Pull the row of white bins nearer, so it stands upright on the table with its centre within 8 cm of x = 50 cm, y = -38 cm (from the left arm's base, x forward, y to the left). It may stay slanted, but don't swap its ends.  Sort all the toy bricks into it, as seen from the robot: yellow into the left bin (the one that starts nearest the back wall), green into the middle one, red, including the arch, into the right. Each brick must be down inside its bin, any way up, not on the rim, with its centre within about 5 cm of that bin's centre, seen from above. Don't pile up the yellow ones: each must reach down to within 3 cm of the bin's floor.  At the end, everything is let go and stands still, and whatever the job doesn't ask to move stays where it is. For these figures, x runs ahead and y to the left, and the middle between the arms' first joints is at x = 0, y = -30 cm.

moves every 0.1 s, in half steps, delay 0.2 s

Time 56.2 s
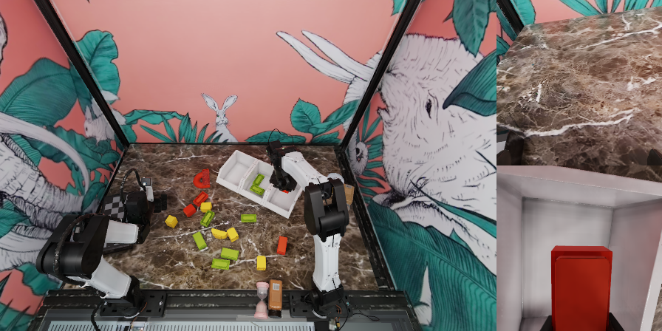C551 R542702380523596513589484457031 L401702376479541589597521513091

R519522504497508493490
R519522504497506493490
R519520505498506494490
R517514506498504494490
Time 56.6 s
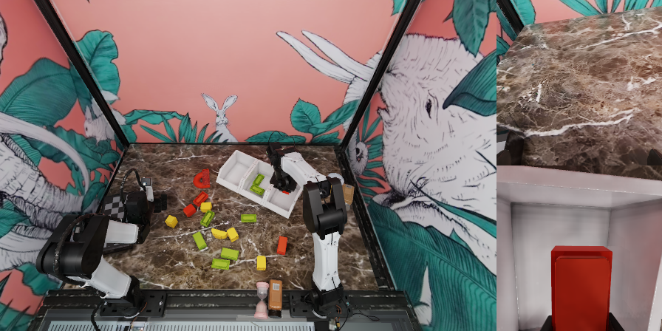C551 R543705380525596512587483454031 L401702376479541589597521513091

R517508504500504494490
R516504502500504494490
R515502501500502494490
R515502501
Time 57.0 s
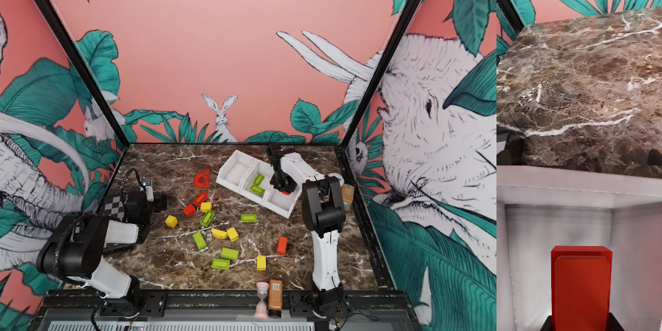C551 R543707381526596511586482453031 L401702376479541589597521513091

R515502501
R515502501
R515502501
R515502501
R513502499
R508502499
